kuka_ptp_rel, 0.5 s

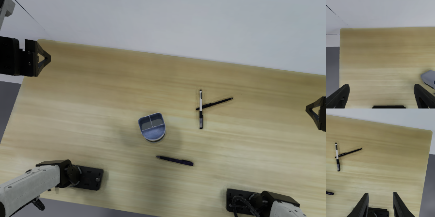R joints -4 73 89 -82 -3 -12, 259 -322 283, 39 2 -92, 13 -99 4, 36. L joints 12 77 99 -84 6 12, 276 351 324, 48 -1 -88, -2 -100 0, 94. Camera 100 15 701, 25 4 -97, 14 -99 0

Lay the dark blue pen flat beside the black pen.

R: PTP_REL {A1 39.30, A2 -3.59, A3 -15.83, A4 3.99, A5 10.96, A6 10.62}
R: GRIP(36.0)
L: PTP_REL {A1 -23.66, A2 -0.43, A3 -7.38, A4 -2.19, A5 -12.50, A6 -37.65}
L: GRIP(31.2)
